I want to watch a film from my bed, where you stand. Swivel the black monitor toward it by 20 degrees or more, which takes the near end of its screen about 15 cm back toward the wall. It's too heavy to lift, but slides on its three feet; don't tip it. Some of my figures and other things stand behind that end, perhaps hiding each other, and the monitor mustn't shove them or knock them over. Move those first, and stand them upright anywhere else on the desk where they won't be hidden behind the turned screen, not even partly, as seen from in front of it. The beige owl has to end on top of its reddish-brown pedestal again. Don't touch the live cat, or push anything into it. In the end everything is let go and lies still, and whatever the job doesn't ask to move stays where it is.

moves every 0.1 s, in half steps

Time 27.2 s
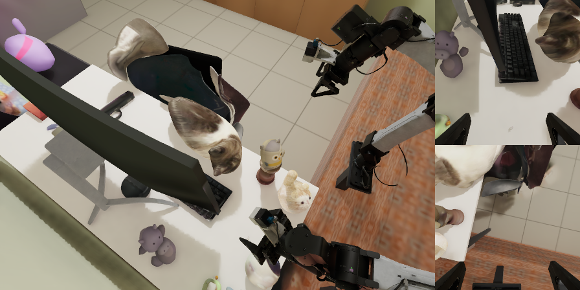C558 R576642395460591514535501594095 L520673290433555550559499580086

L348474457494504520500
L340468467496504522500
L336470469496502520500
L334474477496502520500
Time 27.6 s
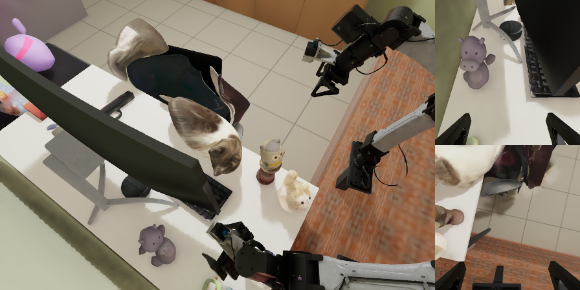C558 R576642395460591514535501594095 L498677282431557545556502583086

L332476481496502518500
L344482489498504518500
L360490493500504516500
L398498498500506514500
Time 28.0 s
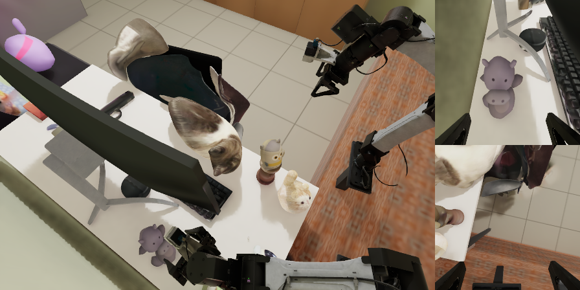C558 R576642395460591514535501594095 L471680279428556542554506584086

L426502502502506510500
L458490504502506510500
L474480504502506510500
L484472502502506510500
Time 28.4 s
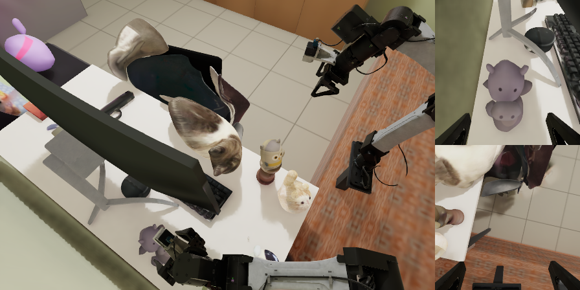C558 R576642395460591514535501594095 L465683279428556541554506584086

L484470502502506510500
L486472502502506510500
L486472502502506510500
L488478502502506508500
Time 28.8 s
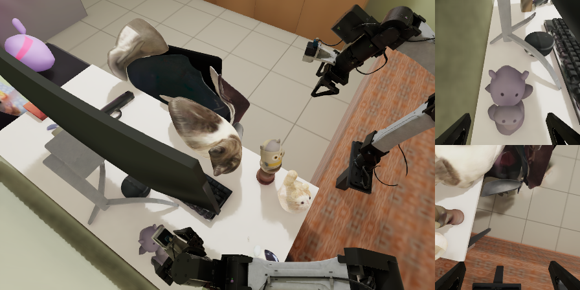C558 R576642395460591514535501594095 L464681279427554543555508583086

L492488502502504504500
L498496502
hold
L502504500
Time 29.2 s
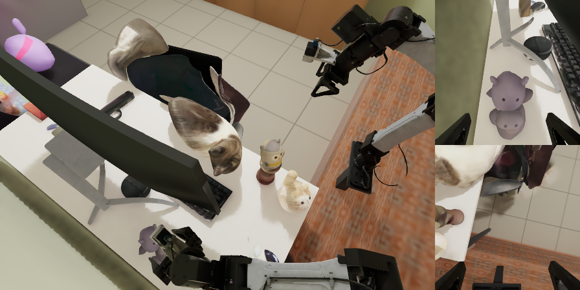C558 R576642395460591514535501594095 L463679280427552544556508582086

L502504500
L502504498
L500504498
L502504498
L502504498
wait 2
L490508502500498502500
L478514506500498504500
L462532514
L452544520
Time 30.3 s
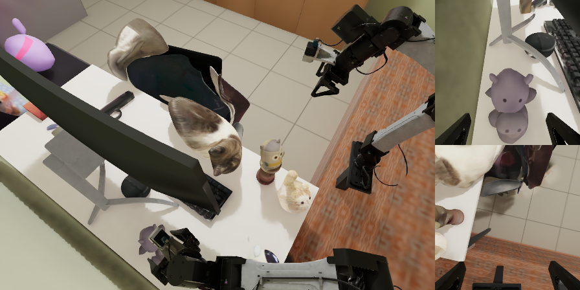C558 R576642395460591514535501594095 L460684280428553544556508583086

L450540526500498504500
L452534528
L456522532
L460516536
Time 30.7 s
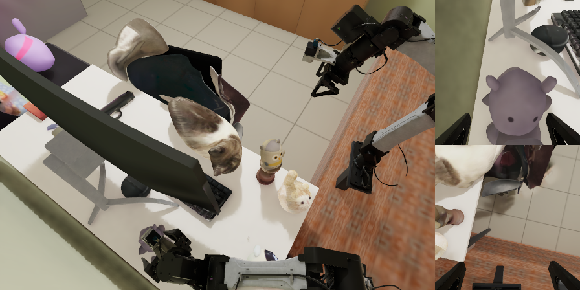C558 R576642395460591514535501594095 L455692281428554544556508583086

L468512532502498504500
L472510526
L482502520
L488496516
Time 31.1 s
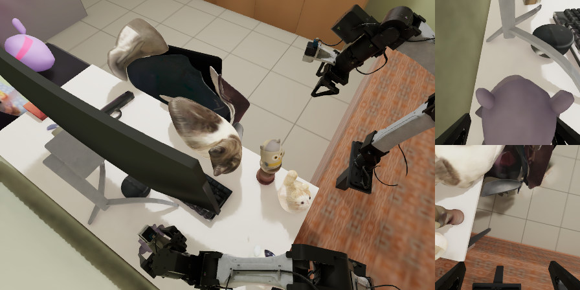C558 R576642395460591514535501594095 L451696284428553544556508583086

L492492512
L494492514
L494492514500500504493
L494492512500500502493
L494494512500500502486
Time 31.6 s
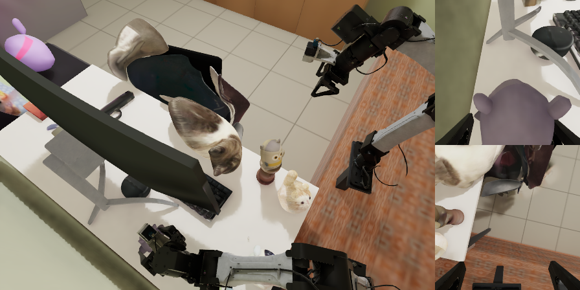C558 R576642395460591514535501594095 L450695285427553544556508583080

L496496506500498502486
L500502502500498500486
L502504498500498498486
L502506498500500498486
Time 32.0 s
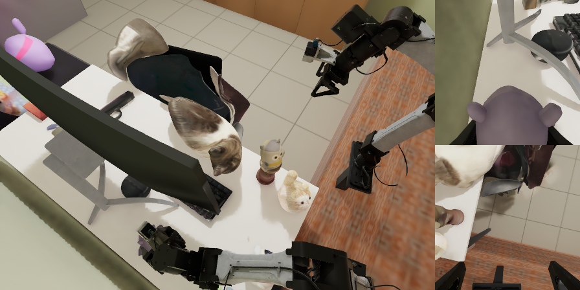C558 R576642395460591514535501594095 L450694286426552544555508583058

L502506498500500498486
L502506498500500498487
L502504498500500498488
L502504498500500498493
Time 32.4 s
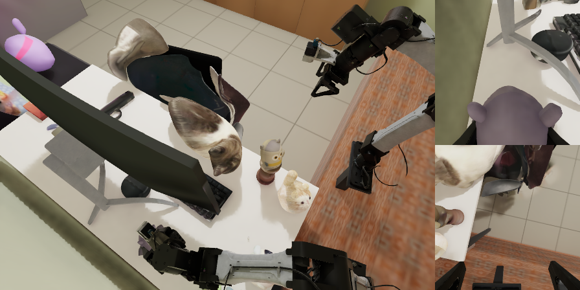C558 R576642395460591514535501594095 L450694286426552544555508583055

L502504498500500498493
L506494498500500498493
L508484500500502496490
L518466496
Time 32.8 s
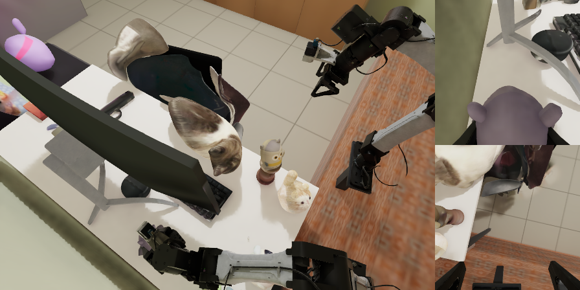C558 R576642395460591514535501594095 L450694286426552544555508583055

L530448494500502498490
L538442492
L542438492
L528440494500502506490
